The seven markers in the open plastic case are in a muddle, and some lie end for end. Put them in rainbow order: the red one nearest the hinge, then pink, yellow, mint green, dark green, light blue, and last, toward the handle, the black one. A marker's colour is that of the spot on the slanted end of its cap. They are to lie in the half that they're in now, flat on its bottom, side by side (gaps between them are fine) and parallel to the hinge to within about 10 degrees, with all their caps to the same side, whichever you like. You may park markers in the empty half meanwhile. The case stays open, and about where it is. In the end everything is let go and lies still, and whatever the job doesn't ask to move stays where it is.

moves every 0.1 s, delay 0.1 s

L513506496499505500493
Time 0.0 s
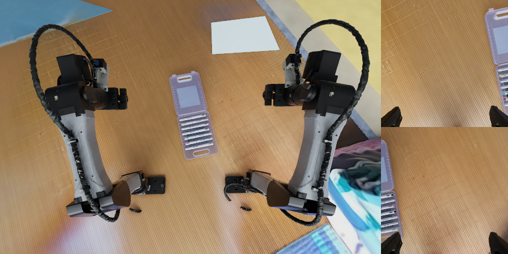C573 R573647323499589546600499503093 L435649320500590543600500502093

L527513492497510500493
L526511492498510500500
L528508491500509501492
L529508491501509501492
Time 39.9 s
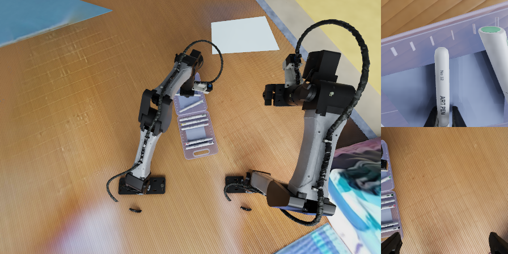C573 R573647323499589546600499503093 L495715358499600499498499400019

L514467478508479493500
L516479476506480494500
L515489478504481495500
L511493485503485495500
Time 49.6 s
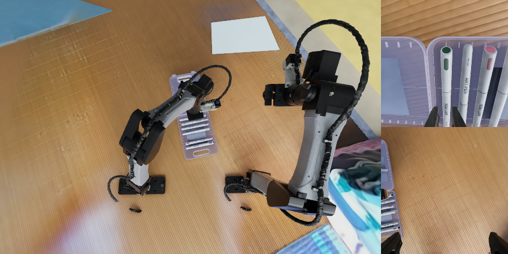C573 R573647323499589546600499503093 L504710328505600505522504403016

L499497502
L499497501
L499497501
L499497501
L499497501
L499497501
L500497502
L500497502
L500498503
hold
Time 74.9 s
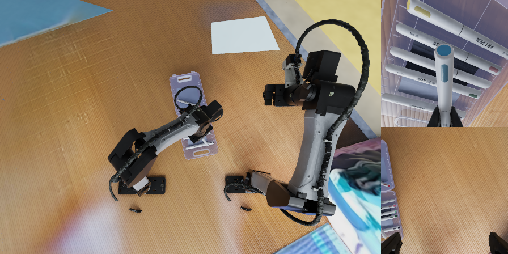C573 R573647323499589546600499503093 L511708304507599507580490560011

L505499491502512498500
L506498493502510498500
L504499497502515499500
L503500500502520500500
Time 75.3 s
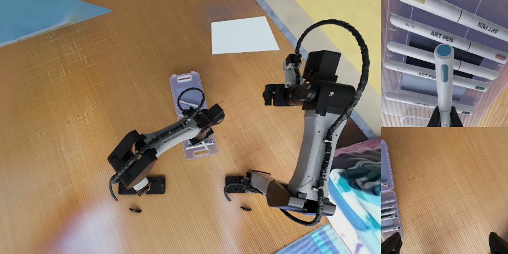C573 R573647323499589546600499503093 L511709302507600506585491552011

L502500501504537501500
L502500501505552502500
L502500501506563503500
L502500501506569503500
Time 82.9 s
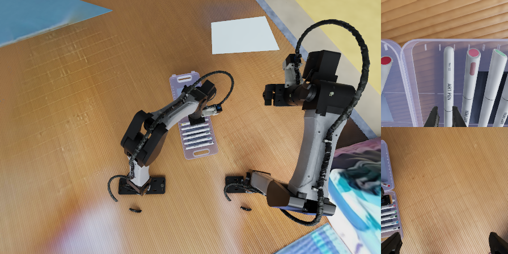C573 R573647323499589546600499503093 L505715323502600501522500402016

L495523495494499505500
L496518495495499504500
L496517495496499504500
L495516494496499504491
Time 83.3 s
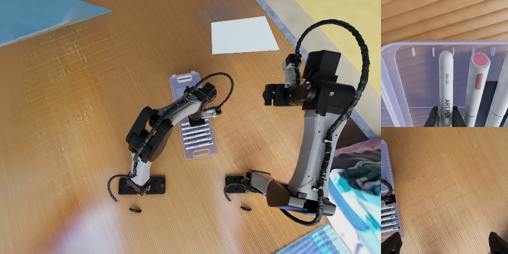C573 R573647323499589546600499503093 L504718323500600498522498403016

L495515494496500503491
L496510494497500502500
L497504495498500501500
L500483499504500497500
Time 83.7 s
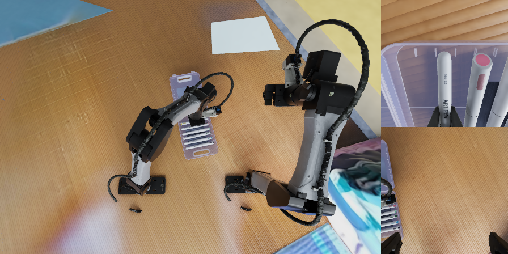C573 R573647323499589546600499503093 L505718323500600499522499403011

L504462503509500493500
L499462515508508494500
L494471525506516498500
L488489535502520502500
L483502537499521505500
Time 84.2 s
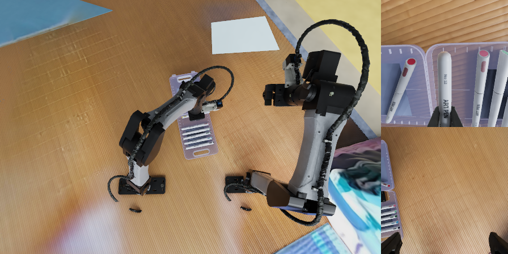C573 R573647323499589546600499503093 L505706332508599509515508401011

L482510532497522507500
L483511530496522507500
L486507527496522507500
L488506524496520506500
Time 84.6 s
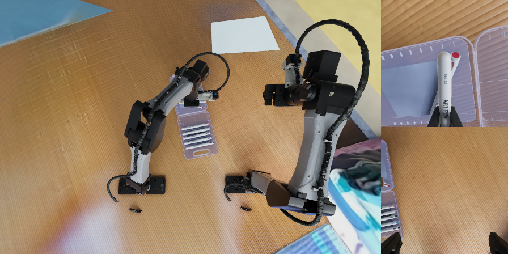C573 R573647323499589546600499503093 L501707346506599508497509400011

L488507517496517505500
L490508505495512505500
L491509501495512505500
L493510502495513505500
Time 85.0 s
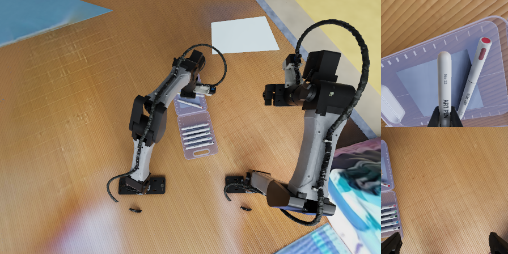C573 R573647323499589546600499503093 L498707353505600508484509402011

L494510504496513504500
L492511504496511504500
L492510502495510504500
L493510501495509504500
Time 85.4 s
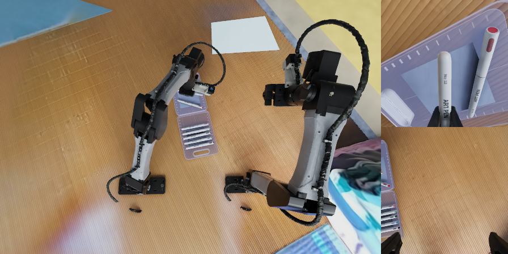C573 R573647323499589546600499503093 L497708357504600508474508404011

L497507498496506503500
L498504493497502502500
L499504492497501502500
L499504492497501502500
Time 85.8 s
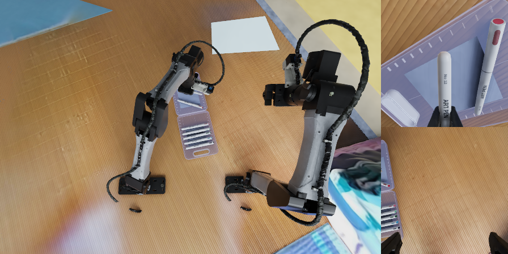C573 R573647323499589546600499503093 L497708358504600507471508405011

L499504492497501502500
L499504492497501502500
L499504492497501502500
L499504492497501502500
L499504492497501502500
L498504493497500502500
L498504494497500502500
L498503496
L498503497
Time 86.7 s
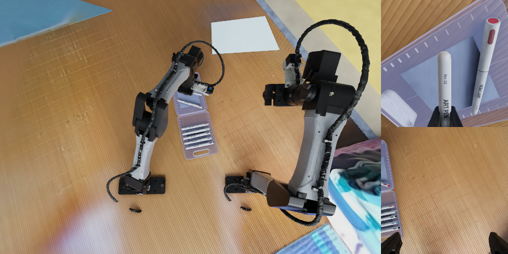C573 R573647323499589546600499503093 L497708357503600506471506405011

L499503499
L499503499
L500503500
L500503500
L500503500
L500503500
L500503500
L499503500
L499503500
L499503500
L501514496497500502500
L503525492494500503500
L502533490492500504500
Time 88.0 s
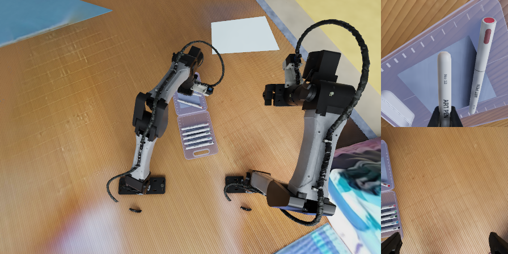C573 R573647323499589546600499503093 L496709356502600504471504405011

L501535490492500505500
L499529492493500504500
L498523493494499503500
L498517495496499503500
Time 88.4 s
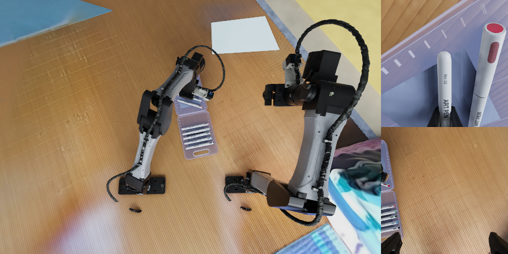C573 R573647323499589546600499503093 L497718354499600497470497405011

L498516495496499503500
L497515496496499502506
L496514497497499502506
L497510498498499501505
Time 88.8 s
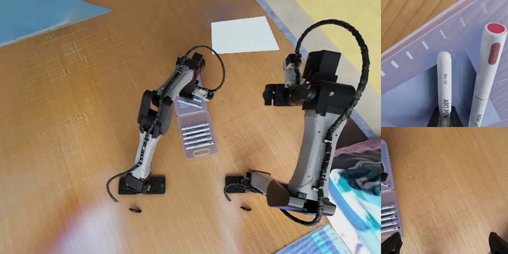C573 R573647323499589546600499503093 L497718354498600496470496405015

L499505501500500501500
L501484504505500498500
L503463508510500496500
L505460502511499495507
L507459496511499495507
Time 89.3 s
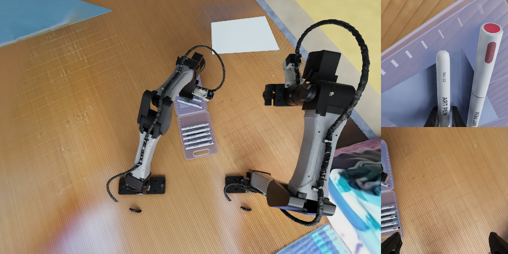C573 R573647323499589546600499503093 L497715354500600499470499405019

L506469489508498496500
L507482487506498497500
L506492486504498498500
L504493492504498498500
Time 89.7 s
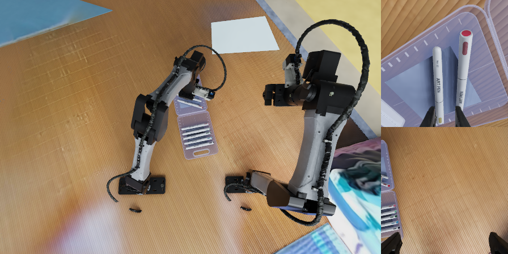C573 R573647323499589546600499503093 L498709349501600502470503405022

L503491497504498498500
L503489499505498498500
L503490496504498498500
L503490494504498498500
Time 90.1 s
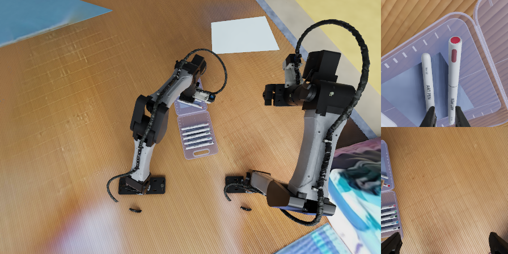C573 R573647323499589546600499503093 L498710347501600502471502404022

L502492498503500499500
L500493502503501499500
L500493503503501499500
L500493503503501499500
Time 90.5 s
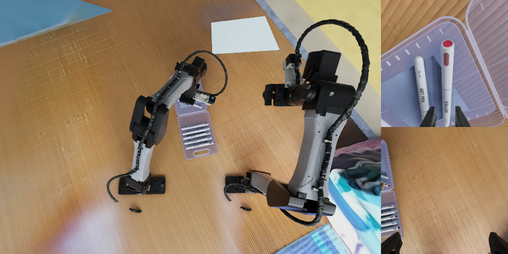C573 R573647323499589546600499503093 L498711346501600502471502404022

L501493503503501499500
L501493503503501499500
L501493503503501499500
L501493503503501499500
L501493503503501499500
L501493503503500499500
L500493502503500499500
L500494501
L500495500
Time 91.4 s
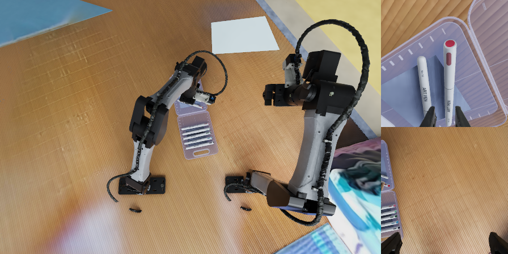C573 R573647323499589546600499503093 L498710347502600503470504405022

L499496500
L499497499
L499497499
L499497499
L499497499
L499497499
L499497499
L499497499
L499498500
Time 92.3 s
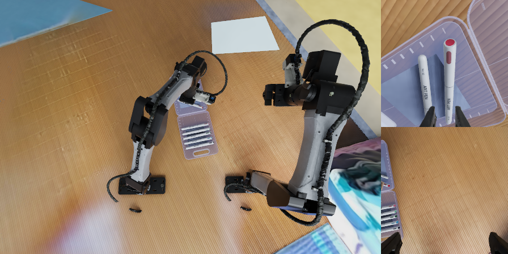C573 R573647323499589546600499503093 L498709347502600504470504405022

L500499500
hold
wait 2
L499511499498500501494
L499520499496499502494
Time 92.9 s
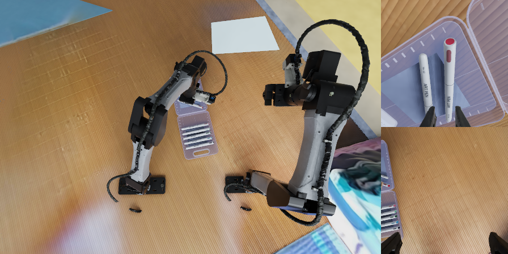C573 R573647323499589546600499503093 L498709347502600504470505405021

L499528497494499503500
L498535496492499504500
L497539494491500505500
L497538494491500505500
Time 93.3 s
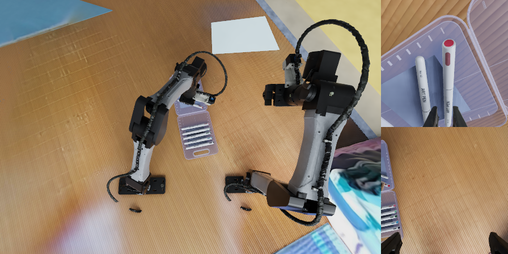C573 R573647323499589546600499503093 L498713346500600501470501404018

L498531495493500504500
L498527495494499503500
L498522496495499502490
L498519496495500502490
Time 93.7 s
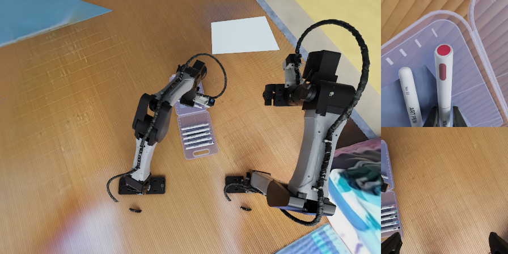C573 R573647323499589546600499503093 L498717346499600499470498404012

L498513497496500502500
L499508497497500501500
L501486501503500498500
L503465505508500495504
L507463494508491495500
L511468485507483494500
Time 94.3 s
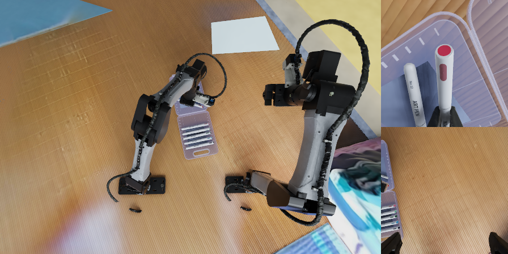C573 R573647323499589546600499503093 L498711346502600504472504404011

L511486472502479495500
L512501469498479497500
L510506473498480497500
L509504483499482497500
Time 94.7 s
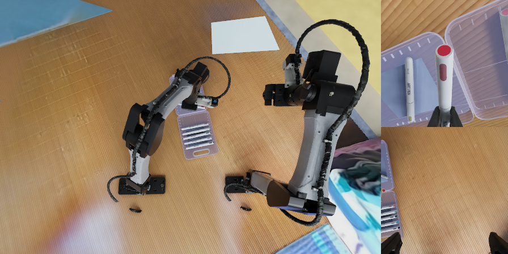C573 R573647323499589546600499503093 L501707336503600505488505401011

L507501487500483497500
L507500491501484497500
L506501491500486497500
L505502492500487498500
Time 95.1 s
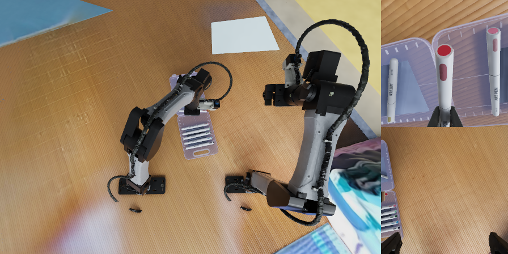C573 R573647323499589546600499503093 L502707331504600505502505400011

L505502493500488498500
L505502494500489498500
L503503497499488498500
L502505501498485499500
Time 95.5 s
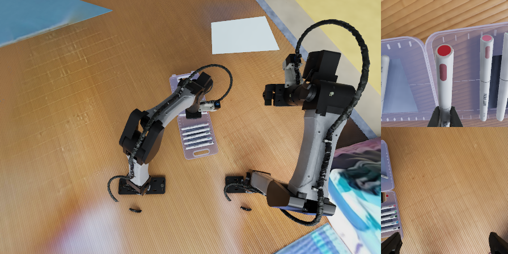C573 R573647323499589546600499503093 L503708329504600505511505401011

L501504502499488499500
L501504502499492499500
L502504502499495500500
L502504501499497500500
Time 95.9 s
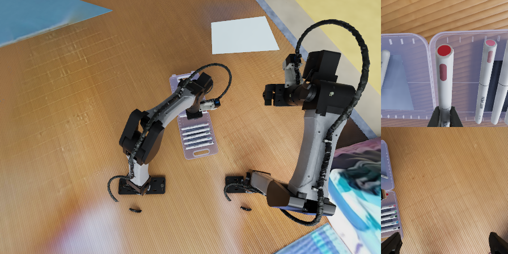C573 R573647323499589546600499503093 L503708329504600505519504402011

L502504501
L502504502
L501504502
L502504502
L502504502
L502504502
L502504502
L502504502
L502504502
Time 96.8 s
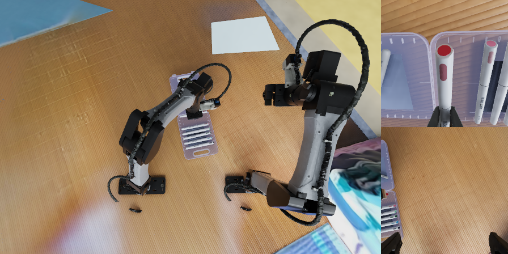C573 R573647323499589546600499503093 L503708329504600505521504402011

L501513500497499501500
L499522499495499503500
L498528496493499504500
L498529495493500505500
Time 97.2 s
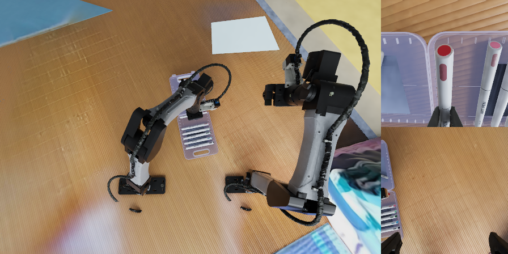C573 R573647323499589546600499503093 L502713328501600501522501402011

L498524496494500504500
L498520497495500503500
L499515498496500502500
L498516496496500502500
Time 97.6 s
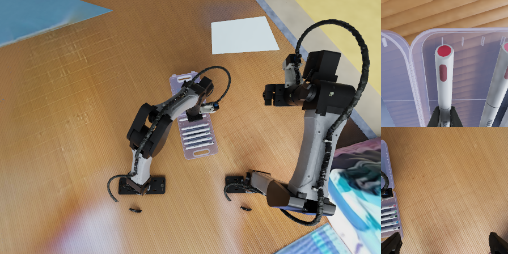C573 R573647323499589546600499503093 L502717327498600497522497402011

L499515496496500502514
L499514497497500502506
L499508498498500501500
L500502500500500500500
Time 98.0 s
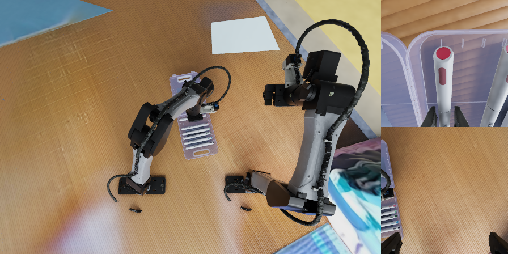C573 R573647323499589546600499503093 L502718328498600497522497402018

L503480503505500495500
L506459506510501492500
L507459498511500491500
L508465489509500492500
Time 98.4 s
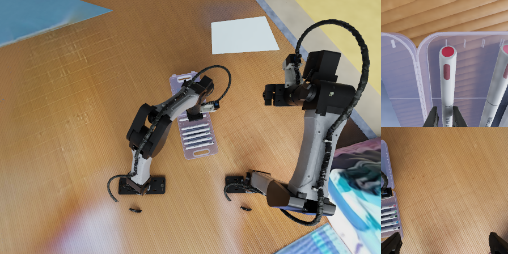C573 R573647323499589546600499503093 L503711329502600503522502403018

L506484479505499495500
L507498475
L506502477
L504498485
